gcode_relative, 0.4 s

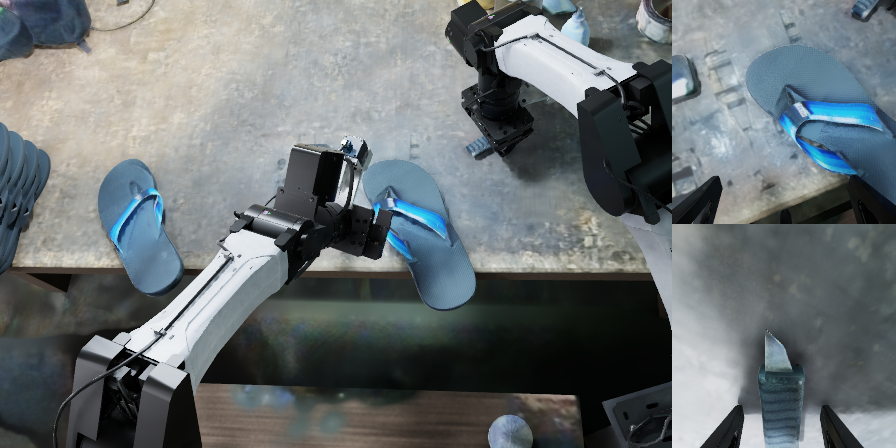R 465 -219 183, 0 0 -100, -98 -18 0, 56. L 370 28 257, 38 -34 -86, -64 -77 2, 91. Camera -9 -4 1031, 44 7 -90, -25 -95 -20

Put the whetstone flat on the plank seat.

T1 G91 G1 X0.0 Y0.0 Z0.0 A0.0 B0.0 C0.0 S55.6
T2 G91 G1 X96.3 Y29.7 Z-10.2 A1.6 B1.5 C10.9 S92.5
